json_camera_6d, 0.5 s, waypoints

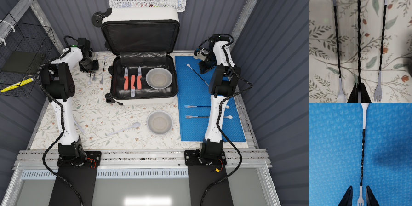R 298 -192 1008, -11 42 90, 83 -46 31, 21. L -378 -196 1021, -4 22 97, 100 -6 5, 6. Camera 827, 1 -52 -86
{"right": {"position": [0.298, -0.192, 1.008], "rotation": [-0.546, -0.783, 0.298, 0.831, -0.462, 0.310], "gripper": 0.021}, "left": {"position": [-0.378, -0.196, 1.021], "rotation": [-0.073, -0.972, 0.222, 0.997, -0.063, 0.052], "gripper": 0.006}}

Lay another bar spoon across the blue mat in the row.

{"right": {"position": [0.296, -0.197, 1.019], "rotation": [-0.528, -0.802, 0.278, 0.844, -0.458, 0.281], "gripper": 0.021}, "left": {"position": [-0.378, -0.196, 1.021], "rotation": [-0.073, -0.973, 0.220, 0.997, -0.063, 0.052], "gripper": 0.000}}
